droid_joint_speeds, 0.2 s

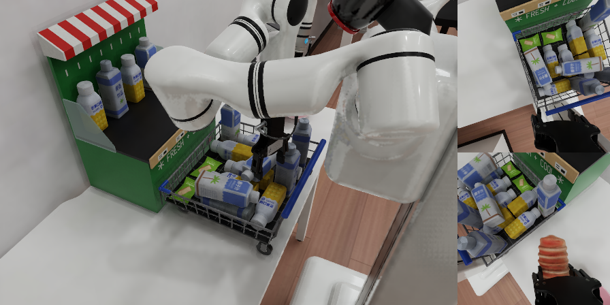R joints 22 57 -116 -97 88 74 -27, 277 -312 176, 4 18 -98, 81 -58 -7, 56. L joints -71 -90 117 123 -88 -110 -88, 176 101 263, -3 1 -100, -34 -94 0, 62. Camera 6 646 783, 33 -68 -65, -90 -44 0

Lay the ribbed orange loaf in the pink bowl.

[-0.51, -0.16, 0.22, 0.14, 0.12, -0.25, -0.43, 0.10, 0.00, 0.00, 0.00, 0.00, 0.00, 0.00, 0.00, 0.00]
